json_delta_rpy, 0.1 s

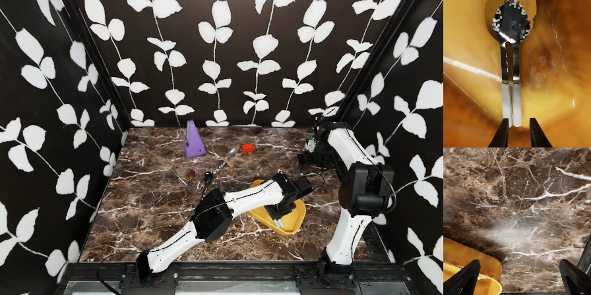R 380 -325 124, -1 0 -100, -2 -100 0, 92. L 216 -172 52, 6 -13 -99, 44 -89 14, 24. Camera -117 60 877, 63 0 -77, 0 -100 1

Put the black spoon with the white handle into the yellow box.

{"left": {"position": {"x": -0.6, "y": 12.9, "z": 13.2}, "rotation": {"roll": 0.3, "pitch": -0.2, "yaw": -2.4}}}
